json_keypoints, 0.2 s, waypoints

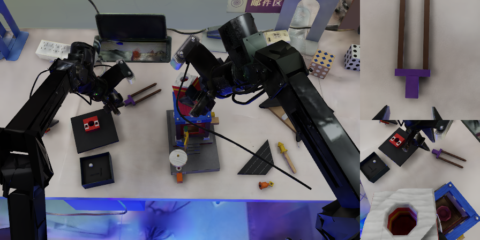R 385 -15 280, 23 63 -74, 87 -48 -13, 40. L 524 183 44, 25 -39 -88, -84 -54 0, 39. Camera 0 -2 862, 48 1 -88, -1 -100 -1
{"right": {"points": [356.7, -90.5, 368.8, 358.7, -0.9, 283.6, 410.6, -29.7, 275.6]}, "left": {"points": [493.2, 230.5, 150.4, 498.7, 167.4, 44.3, 548.4, 198.9, 44.5]}}

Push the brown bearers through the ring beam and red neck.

{"right": {"points": [369.6, -96.1, 375.9, 371.4, -0.9, 299.1, 416.8, -16.3, 296.1]}, "left": {"points": [493.2, 230.5, 150.8, 498.5, 167.1, 44.7, 548.9, 199.1, 44.9]}}
